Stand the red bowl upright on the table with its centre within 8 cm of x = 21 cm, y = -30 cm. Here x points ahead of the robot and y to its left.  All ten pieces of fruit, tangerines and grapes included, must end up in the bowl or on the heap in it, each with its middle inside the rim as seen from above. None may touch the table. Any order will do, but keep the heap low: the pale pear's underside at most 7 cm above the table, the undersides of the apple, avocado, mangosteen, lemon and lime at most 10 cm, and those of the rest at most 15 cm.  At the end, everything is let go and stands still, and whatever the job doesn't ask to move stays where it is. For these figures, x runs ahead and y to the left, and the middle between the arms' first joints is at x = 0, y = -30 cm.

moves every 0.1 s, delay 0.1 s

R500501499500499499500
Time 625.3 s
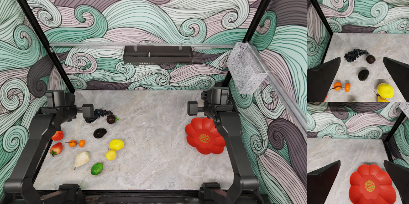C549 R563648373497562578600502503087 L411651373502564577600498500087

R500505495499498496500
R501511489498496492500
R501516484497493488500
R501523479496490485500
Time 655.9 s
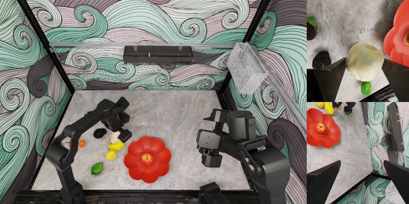C549 R547627325470567568519435573086 L461697359501600499573499431061

L573502486500503500490
L563503482500503499490
L551504482499502499490
L537504485
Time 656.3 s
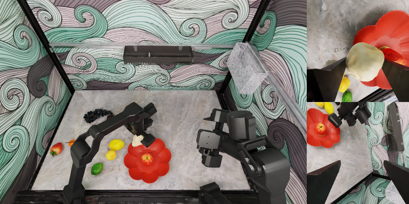C549 R547627325470567568519435573086 L488699352501600499570499428061

L522502490
L508501496
hold
hold
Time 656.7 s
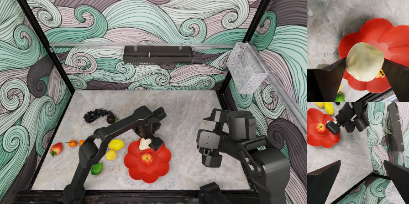C549 R547627325470567568519435573086 L492699350501600499570498429061

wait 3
L501506500
L501512500
L501515500
L501516501
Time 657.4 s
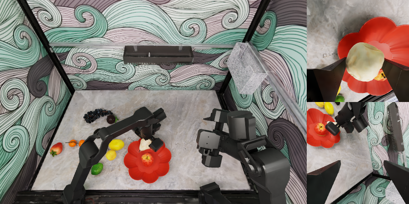C549 R547627325470567568519435573086 L492704350501600499570498429061

L501510500
L501510501
L501512501
L501514501
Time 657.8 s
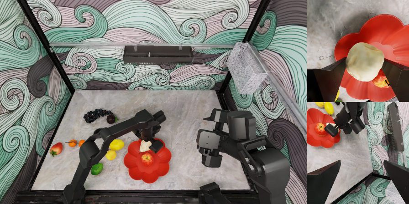C549 R547627325470567568519435573086 L492708350501600499570498429061

L501515501
L501510500
L500504500500501500519
L501500500501501500519
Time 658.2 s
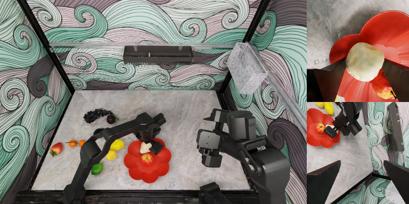C549 R547627325470567568519435573086 L493712350501600499570498428071

L500500500500500500518
hold
hold
hold
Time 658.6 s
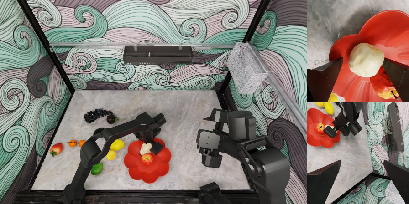C549 R547627325470567568519435573086 L493712350501600499570499428078

hold
hold
L500494500
L500488500
L500485500
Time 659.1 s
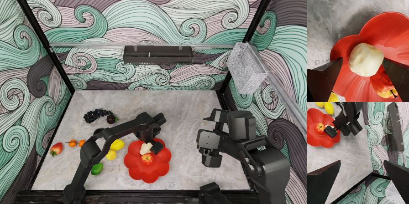C549 R547627325470567568519435573086 L493710351501600499570499428078

L499484500
L499489500
L500489500
L500488499
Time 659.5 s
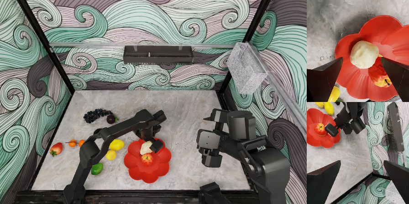C549 R547627325470567568519435573086 L493704350501600499570499428078

L500485499
L499485500
L499489500
L499489500
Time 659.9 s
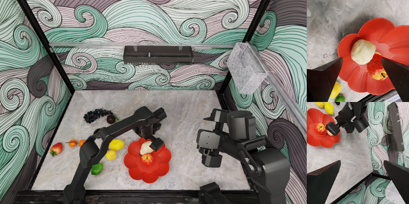C549 R547627325470567568519435573086 L493699350501600499570499428078

L500487500
L500491500
L500498500
hold
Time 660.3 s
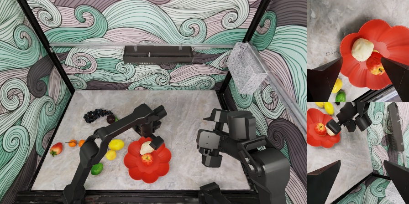C549 R547627325470567568519435573086 L493696350501600499570499428078

hold
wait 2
L496500502
L487501511501501500500
L474502522
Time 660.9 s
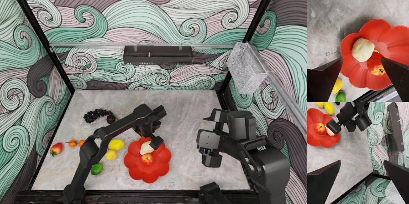C549 R547627325470567568519435573086 L489697353501600499569499428078

L461503530501502500500
L449504534500503501500
L439506534500504501500
L431507531501505501500
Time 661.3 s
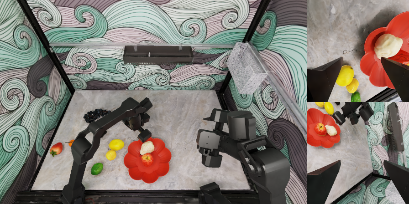C549 R547627325470567568519435573086 L468699366501600498566498425078

L427507527501505501500
L425508521501504501500
L426508513500504501500
L431508506500504501500
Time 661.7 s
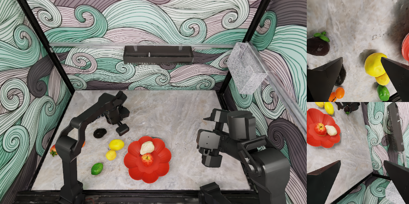C549 R547627325470567568519435573086 L442701373501600499562499422078

L438508501500504501500
L450507498500503501500
L463505497
L478502498
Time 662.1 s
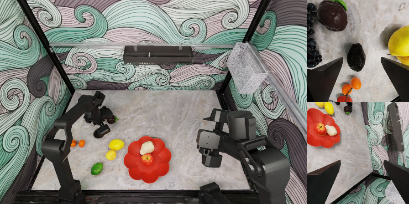C549 R547627325470567568519435573086 L422704373501600498559498419078

L491501499
hold
hold
hold
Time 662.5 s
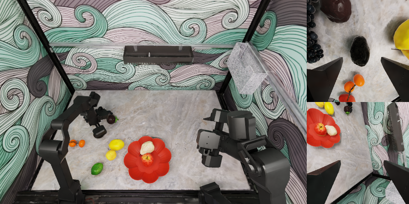C549 R547627325470567568519435573086 L419704372501600498559498419078

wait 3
L500505500
L500512500500499500500
L499516500
L499515501500498500500
L500511501
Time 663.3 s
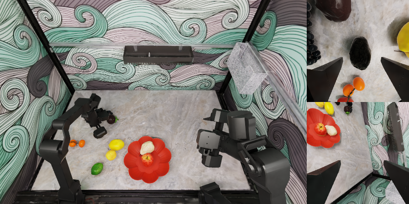C549 R547627325470567568519435573086 L419709372501600499560499420078

L500512501500498500500
L500513501
L499514500500498500500
L499513500
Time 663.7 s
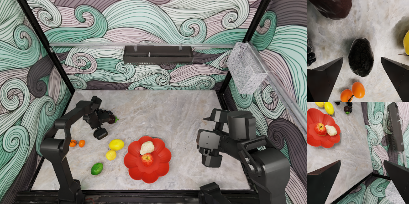C549 R547627325470567568519435573086 L419714372501600499561499421078

L499512500500498500500
L500508500
L500503500500499500460
L499500500500500500460
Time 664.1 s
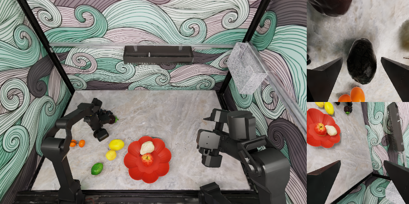C549 R547627325470567568519435573086 L419717372501600499563499422057

L500500500500500500460
L500501500500500500460
L500501500500500500460
L500500500500500500460
